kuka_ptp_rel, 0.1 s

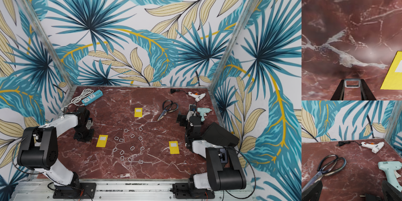R joints 3 81 24 41 8 3, 395 -306 133, 96 -8 -28, -9 -100 -2, 92. L joints 0 96 55 -51 0 0, 262 305 20, -4 1 -100, -1 -100 -1, 24. Camera -116 -59 882, 63 -2 -77, 0 -100 2

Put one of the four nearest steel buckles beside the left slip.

L: PTP_REL {A1 0.00, A2 -0.09, A3 -0.01, A4 -0.05, A5 0.00, A6 0.02}
L: GRIP(0.0)
